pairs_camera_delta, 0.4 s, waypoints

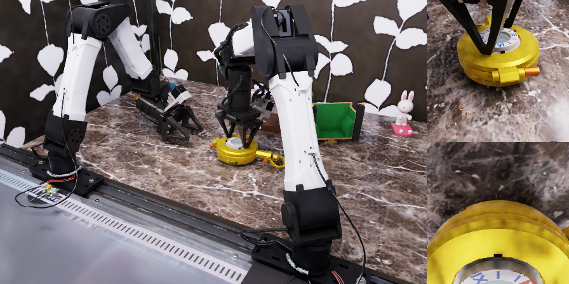R 63 -10 998, -1 88 47, 60 38 -70, 69. L -59 -28 1073, 81 51 -30, -54 41 -74, 61. Camera 527, -1 -88 -48

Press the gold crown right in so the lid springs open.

R: position x=+0 y=-30 z=-18 rotation rx=+1.9 ry=-0.4 rz=+0.4 | L: position x=+0 y=+0 z=+0 rotation rx=+0.0 ry=+0.0 rz=+0.0 grip=+1
